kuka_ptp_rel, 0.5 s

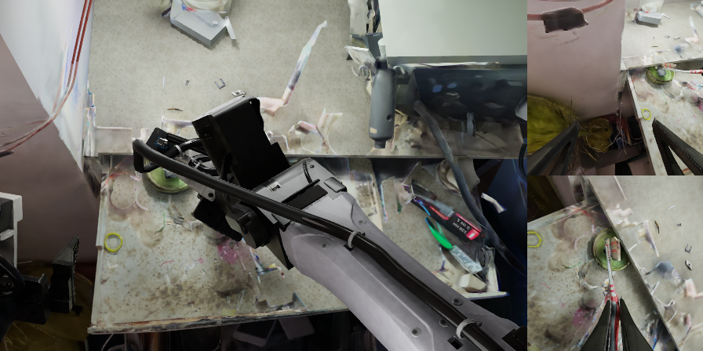R joints 31 105 70 -29 -1 -31, 369 -4 66, 37 25 -89, 84 -49 21, 10. L joints 3 56 18 1 11 8, 296 211 93, 80 -15 -58, -19 -98 0, 91. Camera 147 3 718, 34 -10 -93, -3 -100 9

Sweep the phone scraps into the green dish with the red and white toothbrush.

R: PTP_REL {A1 0.76, A2 -0.60, A3 -0.62, A4 0.01, A5 0.34, A6 0.68}
R: GRIP(0.0)
L: GRIP(91.6)
